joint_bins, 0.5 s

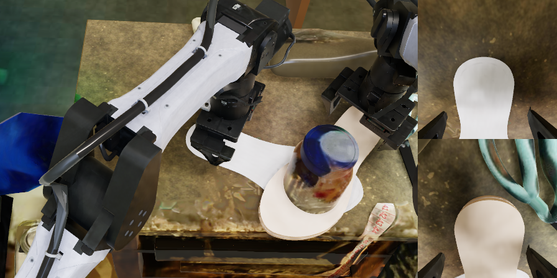R joints -6 129 102 -60 1 34, 443 -279 31, 5 -1 -100, -65 -76 -3, 92. L joints -35 153 145 -80 1 -102, 420 -66 30, 2 -2 -100, 92 -39 3, 92. Camera -1 4 723, 51 -5 -86, 0 -100 6

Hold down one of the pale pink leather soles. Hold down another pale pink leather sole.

128 133 128 128 128 128 255 128 135 134 124 128 128 255
